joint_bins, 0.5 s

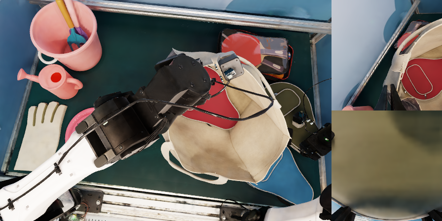R joints -32 114 81 -63 12 -72, 274 -515 43, -19 -14 -97, 66 -75 -2, 88. L joints -50 105 124 -51 -21 28, 367 -38 387, 79 -37 -49, -61 -55 -57, 6. Camera 150 7 803, 25 2 -97, 11 -99 1

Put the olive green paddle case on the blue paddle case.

130 123 146 104 128 130 124 128 128 128 128 128 128 0
